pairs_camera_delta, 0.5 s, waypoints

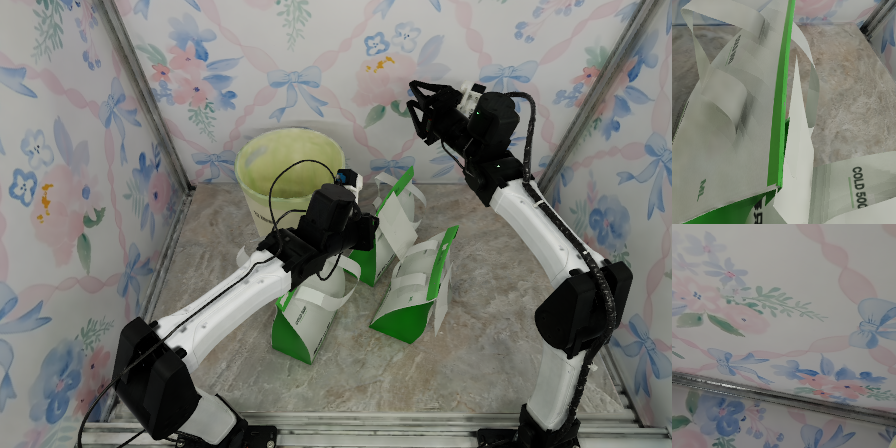R 158 -258 765, -57 -70 43, 5 49 87, 46. L 66 -4 780, 54 -22 81, 84 7 -54, 24. Camera 899, 0 -64 -77

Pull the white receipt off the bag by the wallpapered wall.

R: position x=+0 y=-1 z=-2 rotation rx=+0.2 ry=+0.1 rz=-0.2 grip=+1 | L: position x=+9 y=+19 z=+11 rotation rx=-3.9 ry=+1.0 rz=+0.1 grip=+1
